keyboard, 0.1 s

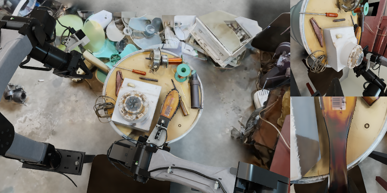R 34 774 44, 17 93 34, 92 -3 -38, 29. L -179 656 249, 68 71 -18, 69 -70 -18, 0. Camera 822, 0 97 26, 100 0 0

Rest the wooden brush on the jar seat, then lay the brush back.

R> f2 x29 L> w1
